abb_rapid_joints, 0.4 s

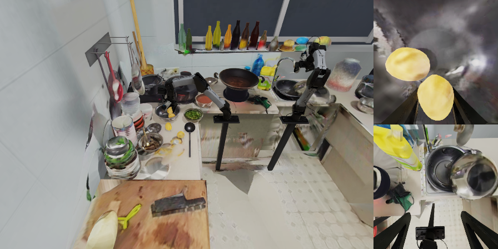R joints -14 77 98 -85 -6 -12, 268 -328 310, 45 -1 -89, -2 -100 0, 92. L joints 78 139 121 -72 -8 -75, 75 746 40, -14 3 -99, 45 89 -3, 55. Camera -1185 580 1019, 74 2 -67, 2 -100 -1
T_ROB_R: MoveAbsJ [-14.0,76.5,97.9,-85.0,-5.8,-11.7], vmax, fine, tool0;
T_ROB_R: g_MoveTo 92.2;
T_ROB_L: MoveAbsJ [78.1,138.7,121.1,-72.0,-8.3,-74.9], vmax, fine, tool0;
T_ROB_L: g_MoveTo 54.9;

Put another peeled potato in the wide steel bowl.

T_ROB_L: MoveAbsJ [78.0,137.9,119.9,-71.1,-7.5,-74.8], vmax, fine, tool0;
T_ROB_L: g_MoveTo 14.5;
